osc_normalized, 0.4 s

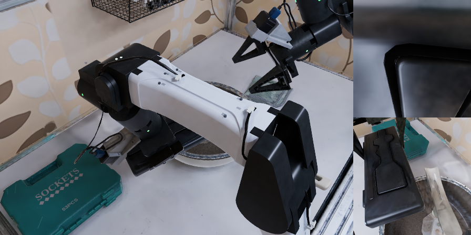R 313 56 297, 53 66 -53, 82 -56 11, 94. L 380 251 200, 7 -47 -88, 92 -31 24, 92. Camera 79 538 673, 48 -53 -70, -74 -67 0

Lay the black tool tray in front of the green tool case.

[0.003, -0.014, 0.008, 0.014, 0.000, -0.011, -1.00, -0.022, 0.476, -0.170, 0.134, 0.097, 0.262, -0.08]
